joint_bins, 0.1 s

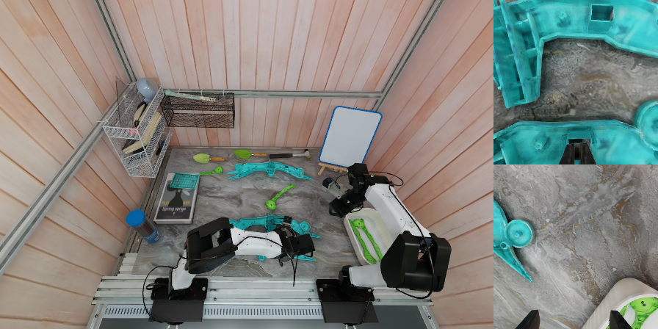R joints -5 80 64 -65 -7 -39, 268 -307 143, 16 11 -98, 57 -82 0, 50. L joints -77 115 76 -37 -25 -58, 163 -82 41, 46 -12 -88, -27 -96 -1, 4. Camera -128 67 886, 65 -1 -76, 0 -100 1

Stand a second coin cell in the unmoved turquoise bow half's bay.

128 128 128 128 128 128 137 128 128 127 129 127 129 7
